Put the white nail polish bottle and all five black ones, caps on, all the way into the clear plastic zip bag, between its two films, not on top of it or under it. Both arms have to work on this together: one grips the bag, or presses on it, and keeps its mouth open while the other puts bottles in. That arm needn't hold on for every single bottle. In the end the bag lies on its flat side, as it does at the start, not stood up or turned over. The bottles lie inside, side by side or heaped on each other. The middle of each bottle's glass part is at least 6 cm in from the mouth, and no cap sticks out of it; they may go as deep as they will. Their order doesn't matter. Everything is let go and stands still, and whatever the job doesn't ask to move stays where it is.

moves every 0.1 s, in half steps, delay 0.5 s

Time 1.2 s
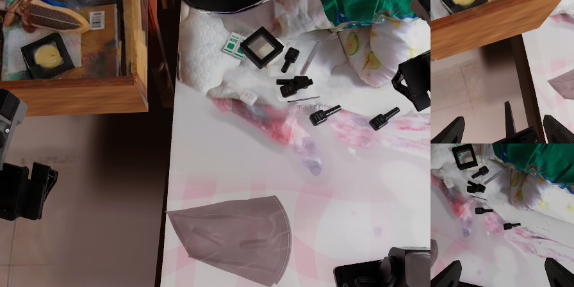C572 R579640323488593536588493547090 L439642284510590542596501473082

R470528515503462492480 L571518479504524498495
R470528515503460490480 L573518479504526496495
R472528513503462490491 L570518481504526496500
R472530513503462490500 L573522479504526498500
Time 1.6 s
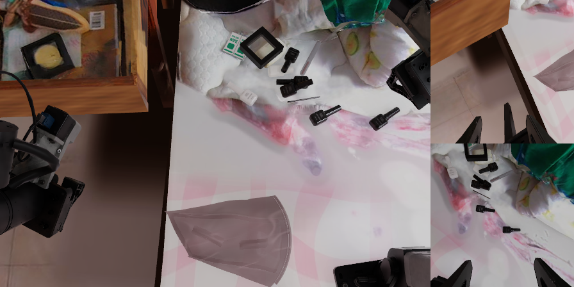C572 R575644324487594533577489562064 L452646281518590540589502455045

R474532513503462490500 L575526480502526498500
R474530513503462490500 L574528482502526500500
R476532514505462488500 L572528481500526500500
R474532513505462488500 L575528480502528498500
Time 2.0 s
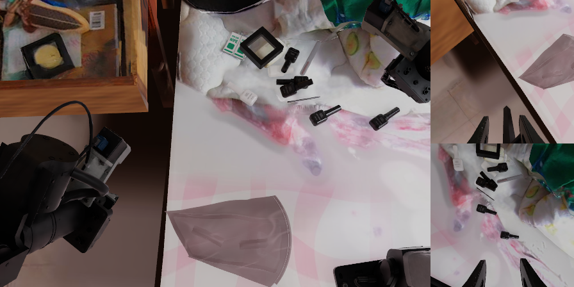C572 R572649326486594530564486575039 L465650277526589538580502440035

R477532512505462488500 L575528480502528498500
R476532514505462488500 L575530478500530500500
R476534514505462488500 L577532478500532500500
R474534513505464490500 L575532478502534500500
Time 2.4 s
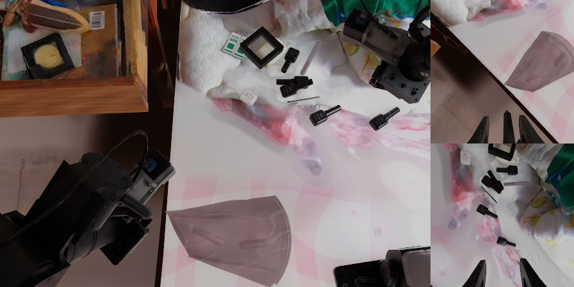C572 R569654328485595528550482585038 L478655274533588534568503427035

R475534511507464491500 L577532474502536498500
R477534512507464491500 L579530472500536498500
R477534512507464491500 L578532470500536498500
R474536513507462491500 L580532470498538498500
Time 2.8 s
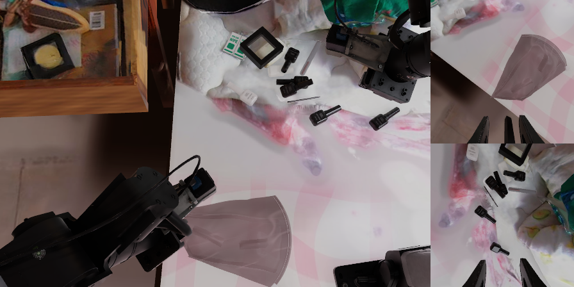C572 R566659330485595528533478592038 L491660271538588529556503418035

R473538511507460491500 L582530470500538496500
R475536509507464491500 L577526472500536496500
R473542511509460491500 L571520475501534494500
R468546515511456491500 L569518479501530492500
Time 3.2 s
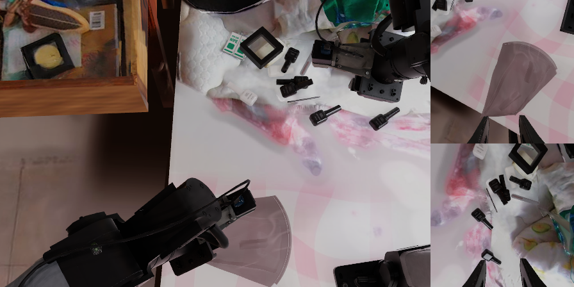C572 R563665332484595529516474595038 L503666268542588524542505409035

R475536507507464493500 L554502485501522490500
R475536505505466492500 L539494488501516492500
R475532509509466495500 L529486493501512490500
R473536509506468497500 L529488495501510490500
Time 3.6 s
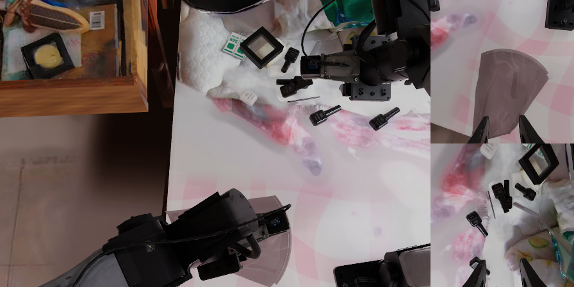C572 R560671334483594530499470595038 L513674265543589516526504404035

R476534503504472496500 L525488495501508492500
R477528504502478498500 L521490492501506494500
R477522504502482500500 L519488494501506494500
R479520504502484502500 L519486494501506494500
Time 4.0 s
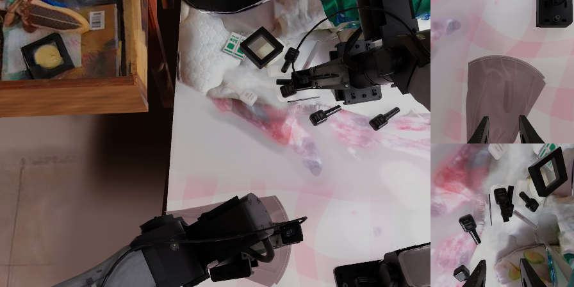C572 R557677337482593531482466592038 L518679263545589512518504402035

R480518502502486502500 L517488496501506494500
R480518502502488502500 L517488496501506494500
R480520502500490504500 L517488496501506494500
R482516502500492504500 L517488496501506494500
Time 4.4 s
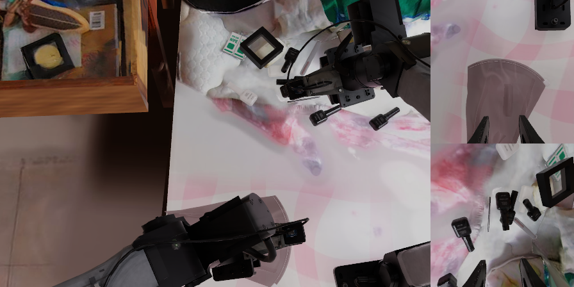C572 R556682338481593532470464589038 L519679263546588512517505402035

R484510500500492504500 L517488496501506494500
R484504498500494504500 L515488495499504494500
R484502498500494504500 L513488495
R484502498500494504500 L510490499
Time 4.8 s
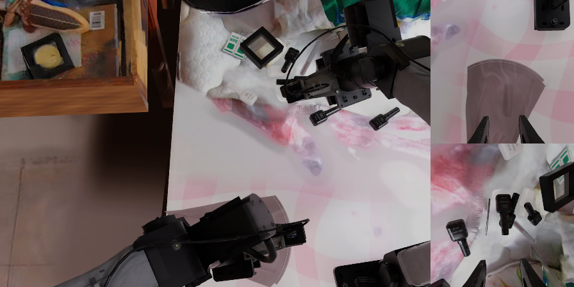C572 R555684339481593532466463587038 L519679263546588512516505401035

R484502498500494504500 L510490499
R484502498500494504500 L510490501
R484502498500494504500 L508490501
R484502498500496504500 L508490501
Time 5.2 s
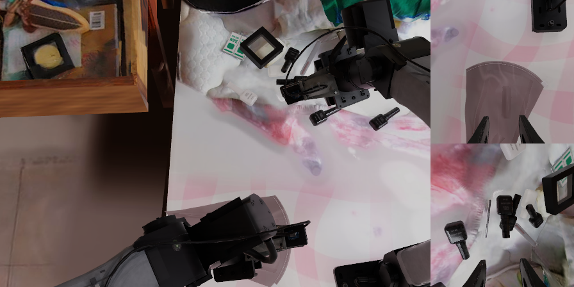C572 R555685339481593532465463586038 L520679262547588511515504401035

R488504501 L508490501
R492502501 L508490501
R494502501 L508490501
R496500502 L508490501
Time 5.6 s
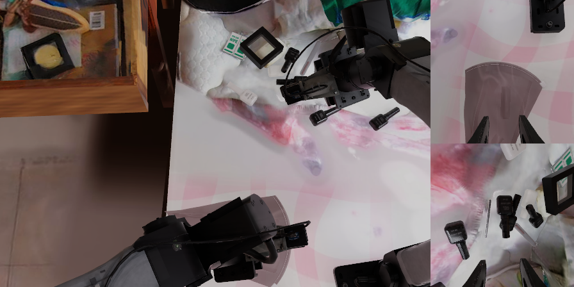C572 R554685339480593532465463586038 L520678262547587510515504401035

R496500502 L508492501
R496500502 L506494503
R496500502
R496500502
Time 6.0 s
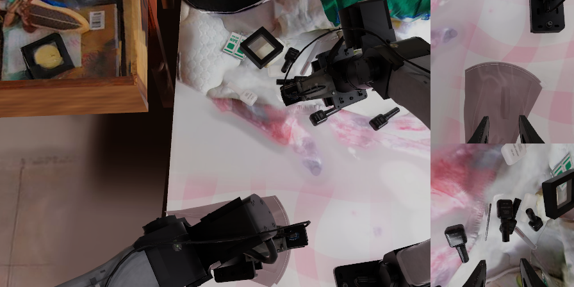C572 R553686339479593531464463586038 L520678262548587510515504401035

R496500502
hold
hold
R496504504 L500506500500500502500
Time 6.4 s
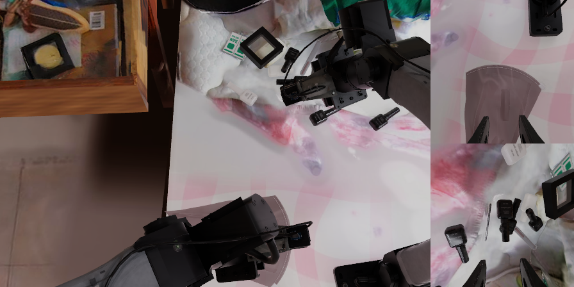C572 R553686339479593531464463586038 L521677262549587510514504401035

R493510505 L500512500500502504500
R489522511 L500526498499502508500
R489532513498502500500 L502536498497504510500
R488542515 L502546498497504510500
R488546515496506500500 L502548498497504512500
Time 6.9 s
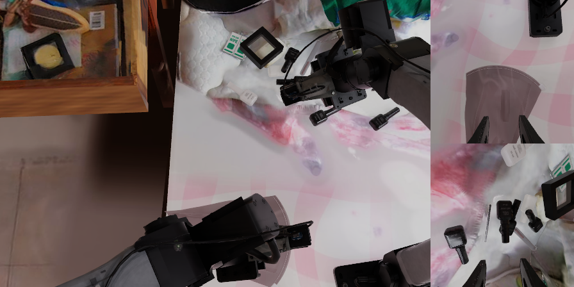C572 R553686339479593531464463586038 L522677262549587510514504401035

R493544513496506500500 L498546496497504512500
R495542512496506500500 L496544496497504512500
R499534510498506498500 L498534498499502508500
R501528506498506498500 L498528498499502506500
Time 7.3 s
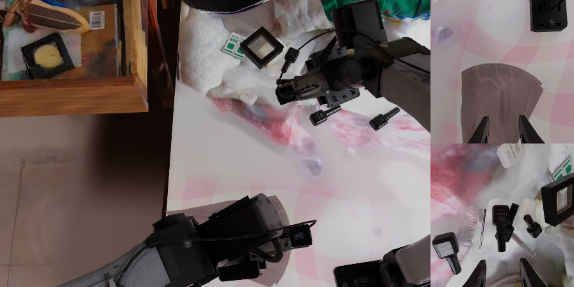C572 R551690342478592531463462585038 L522682262545589509514503401035

R502520502496506498500 L498520498
R504514502496506498500 L496518498
R506508503498506498478 L494514497
R504502504500506498478 L494512497
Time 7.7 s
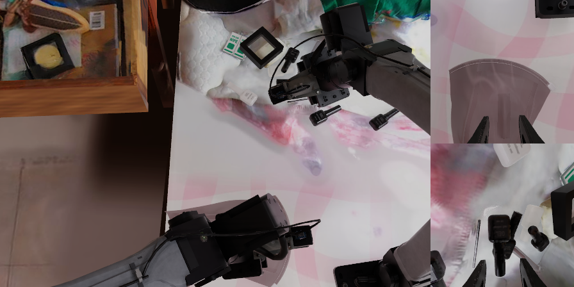C572 R549697344478593531463463585038 L522689262540592506512501401035

R504500504502506500486 L492510497
R506500505502506500495 L492510497
R506502503500506498494 L492510497
R506502499498506498495 L492510497
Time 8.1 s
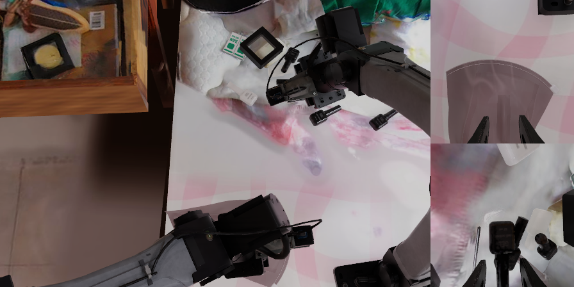C572 R548700345478593529463465586033 L523691262539592505512501401035

R506502501498506498486 L492510497499502506466
R506502501498506498486 L492510497499502506466
R506502501498506498486 L492508497500502504490
R506502501 L492506497
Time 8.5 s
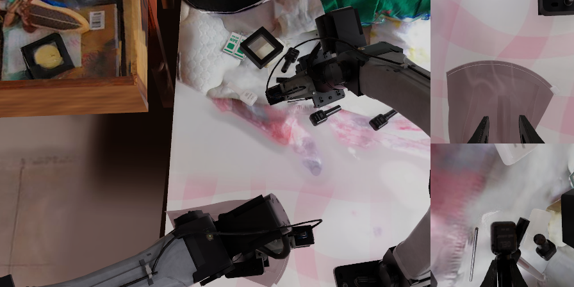C572 R548700345478593530464464586015 L523691262539592505512501401035

R506502501 L492506497
R506502501 L492506497
R506498501 L492504497502500500498
R506494501 L490502497502500496498
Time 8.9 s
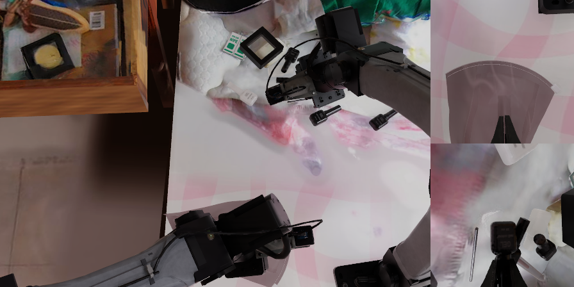C572 R548700345478593530464464586014 L523692262539592505512501401003

R504484500502500498490 L488494499505502486498
R504474502506500501490 L480488498510502479498
R506454501510500501490 L476476498513504469498
R507434495512500501490 L474470497514504465498
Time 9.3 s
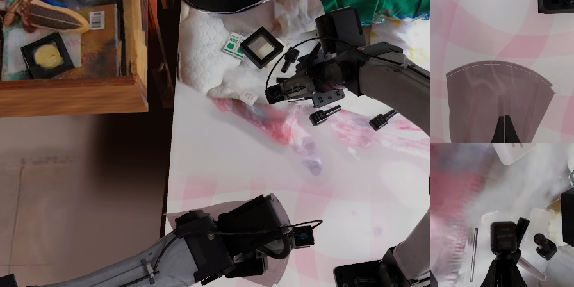C572 R548701345478593530465464587014 L523692262539592505511501401003

R508412481512500503490 L470472497514504465498
R505398468512498505490 L468476501511502467498
R503414472512498505490 L472486499508502479498
R500426462508498505490 L472490501506500481498
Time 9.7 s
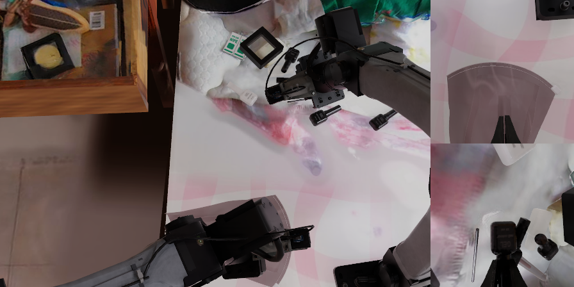C572 R548701344479593529466465587014 L523691262547588509511504401003

R500436444500498502490 L476488503508498479498
R501434434498498502490 L471486505506498479498
R499428436500500504490 L471486507506494479498
R501430432500500502490 L473484509504492478498
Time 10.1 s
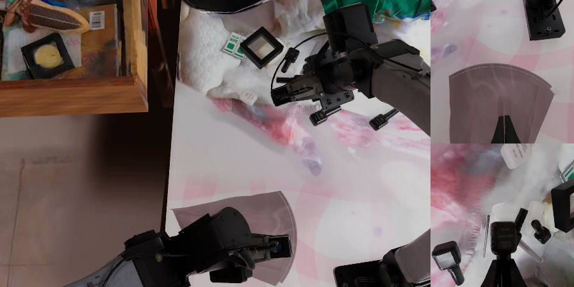C572 R550691340480593530466465587014 L522686262565574515510511401003

R501434430498500502490 L471484509502490478498
R499450456 L475492507500492484498
R499454456500500504490 L475490509498488484498
R500452442496500502490 L473488511498484482498
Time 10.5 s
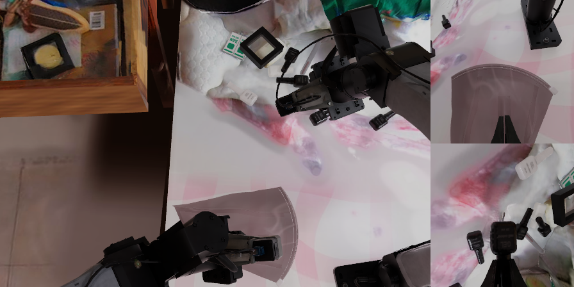C572 R551683330480595525464469588014 L521682263575564519512515402003

R497440429496500504490 L470484515498482478498
R494444461505500507490 L472492513497484486498
R492448461503502506490 L470494515497482486498
R491450447496502504490 L468490519500478482498
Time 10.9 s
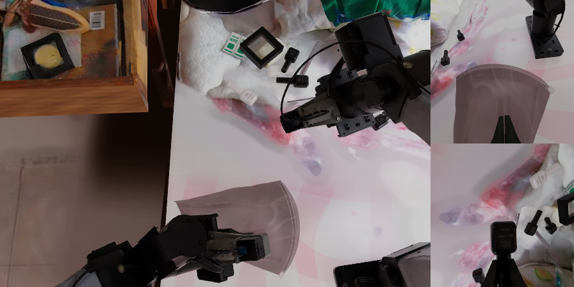C572 R551676320481596520464475590014 L519679265581554524516518403003

R489444436495500506490 L464490520500476480498
R487446469505502509490 L468496519497480488498
R485452474505502509490 L468498519497478488498
R485458470501502508490 L466496519497478486498
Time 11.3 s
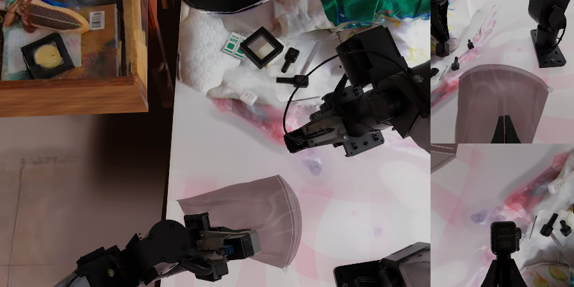C572 R552672309483598512463482591014 L518676266585544528522518404003

R485460466499500508490 L466496517499478486498
R485460474503502510490 L466500515497480488498
R484462480503502512490 L470502515497482490498
R483466488505502513490 L475504511497484494498
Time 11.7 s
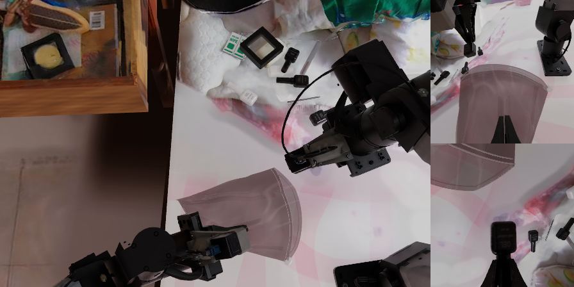C572 R552669298486599504463491592014 L516673268587535535530518406003

R483466490505500513490 L473504511497484494498
R483468490505500513490 L471502511499484490498
R483468488505500513490 L469500511499482488498
R483468486505500513490 L471504511499482490498
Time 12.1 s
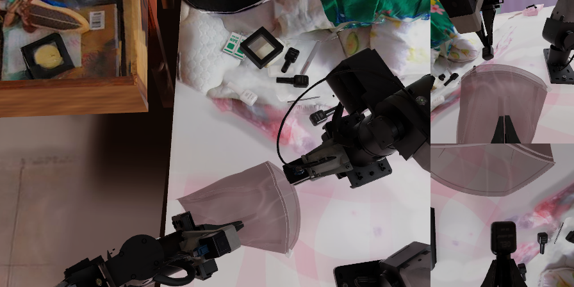C572 R552668293489599499463497593014 L514670269587527540537518409003

R485468490505500513490 L471508511497484492498
R486470497507500513490 L473510509497484494498
R486472501509500513490 L477514508496488496498
R486472503509498513490 L479516506496490500498
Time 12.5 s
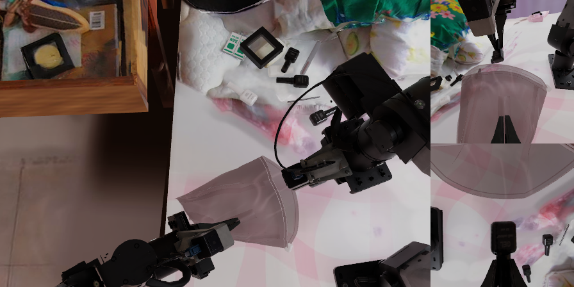C572 R551667290489599496464500593014 L513669270587521545542517411003

R488472501509498513490 L484518502494492501498
R488472501509498513490 L484516502494494501498
R488472501509498513490 L484516500494494501498
R488472501507498513490 L484516500494494501498
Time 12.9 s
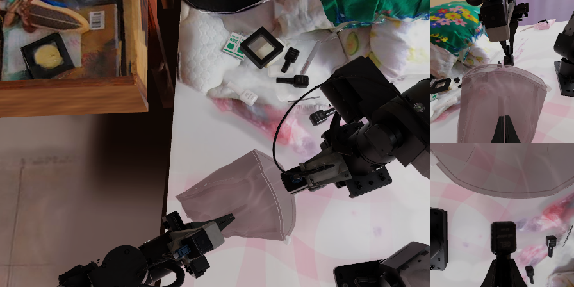C572 R551667288489599495464501593014 L510667272585515550548516414003

R488474501507498511490 L484516500494494501498
R488472503507498513490 L484516500496494502498
R488474503509498513490 L484516500496494502498
R488474503509498513490 L486516499496494502498
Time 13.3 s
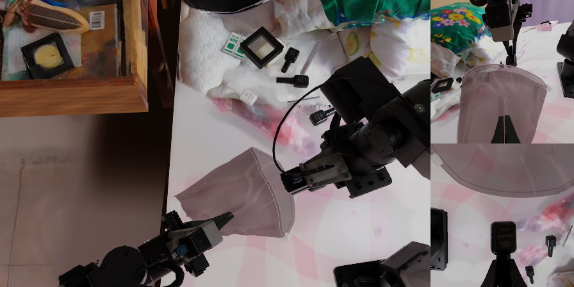C572 R551667288489599495464501593014 L510667272585514551549516414003

R490474503507498511490 L486516499496496502498
R490474501507498511490 L486516499496496502498
R488474503509498511490 L486516499496496502498
R488474503509498511490 L486516501496496502498
R490474503507498511490 L486516501496496502498
R490474503507498511490 L484516500496494502498
R490474503509498511490 L484514500496494502498
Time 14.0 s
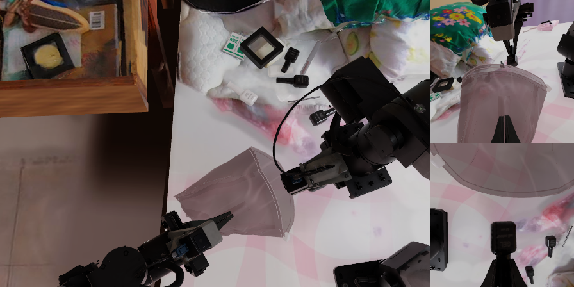C572 R551667288489599495464501593014 L510667272584514552550516415003

R489474505509498511490 L484514500496494502498
R490474503507498511490 L486514499496496502498
R490474503507498511490 L486514499496496502498
R489472505509498511490 L486512499496496500498
R489474505509498511490 L486512501496496500498
R489474505509498511490 L486514501496496502498
R489474505509498511490 L484516500496494502498
R490474503507498511490 L484514500496494502498
R490474503507498511490 L484516500496494502498
R490476503507498511490 L486514499496496502498
R492480501507498511490 L486514499496496502498
R492480501507498509490 L486514499496496502498
R492480501505498509490 L486514501496496502498
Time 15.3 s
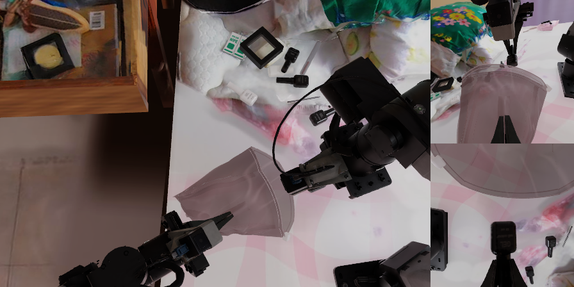C572 R551666288489599495464500593014 L510667272584514552550516415003

R494482501503498508490 L486514501496496502498
R492482501505498509490 L488510501496496500498
R492482503505498509490 L488510501496496500498
R492482503505498509490 L488510501496496500498
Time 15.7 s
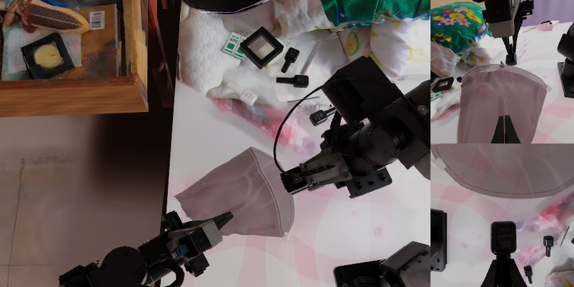C572 R550666288488599496464499593014 L510667272584514552550516415003

R494482501505498509490 L488510501496496500498
R490480499505498507490 L488510501496496502498
R486476499505500507490 L490510501496496502498
R475468493510500505490 L490510501496496502498
R467462491512502503490 L492510501
R459466488512504501490 L492510501
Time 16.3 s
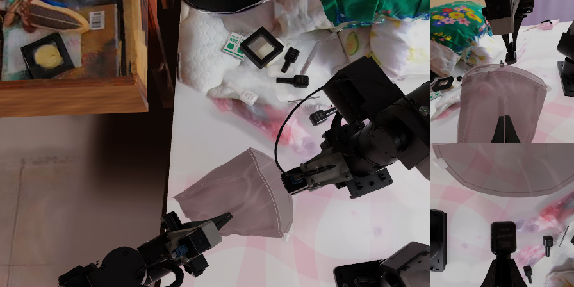C572 R550665288487599496464499593014 L510667272584514552550516415003

R455474489514506499490 L492510501
R449494489510508499490 L492510501
R445510490506508501490 L492510501
R442522494506510501490 L494510501
